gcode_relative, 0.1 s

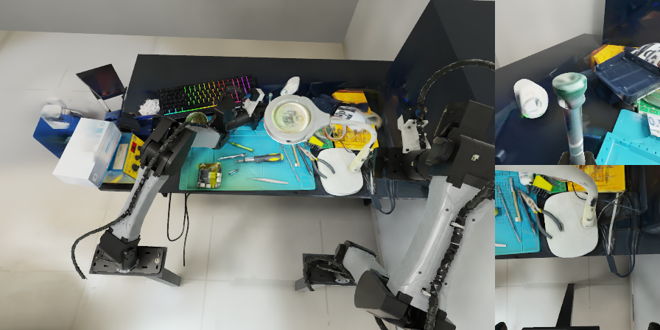R 190 -358 299, 46 -1 -89, -2 -100 0, 93. L 536 -91 65, 51 -85 -7, -86 -52 -1, 11. Camera -118 -35 849, 47 1 -88, 4 -100 1

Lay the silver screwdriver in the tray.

T2 G91 G1 X-0.1 Y-0.4 Z7.0 A-0.4 B-0.5 C-0.1 S0.6
